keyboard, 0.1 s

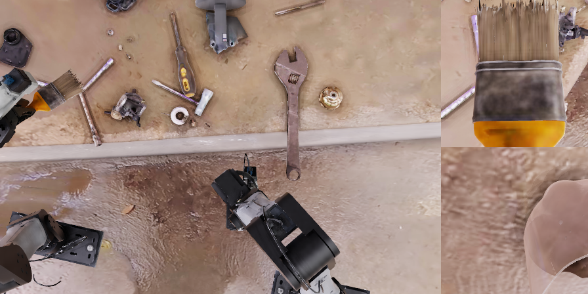R 66 1347 57, 2 100 -3, 100 -2 -3, 37. L -364 1000 245, 49 79 36, 61 -1 -79, 19. Camera 1467, 0 99 17, 100 0 0

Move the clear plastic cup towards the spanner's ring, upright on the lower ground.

R> r11 L> d7 f1 s4 e1 j1 x19
